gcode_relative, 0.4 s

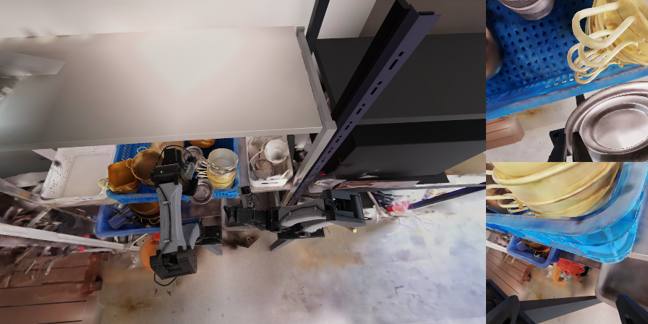R 113 62 83, 58 59 -56, 36 -80 -48, 92. L 158 239 197, 18 -4 -98, -29 -96 -2, 7. Camera -148 40 1003, 46 -3 -89, -6 -100 0

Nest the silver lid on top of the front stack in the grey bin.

T1 G91 G1 X-7.8 Y-0.2 Z44.9 A5.4 B-2.3 C6.2 S91.6
T2 G91 G1 X-2.9 Y-16.3 Z-0.2 A-4.0 B-0.4 C-0.3 S0.0
